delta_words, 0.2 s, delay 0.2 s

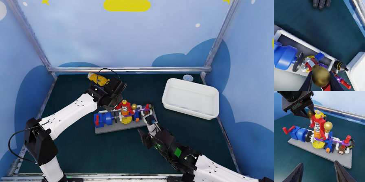R 37 684 337, -51 37 77, 83 1 55, 54. L -117 691 495, 7 84 54, 69 -43 58, 30. Camera 883, 0 77 64, 100 0 0

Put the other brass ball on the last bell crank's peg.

R right 0 tipaway 0 open 1 L down 9 near 1 tipnear 1 cw 1 close 30
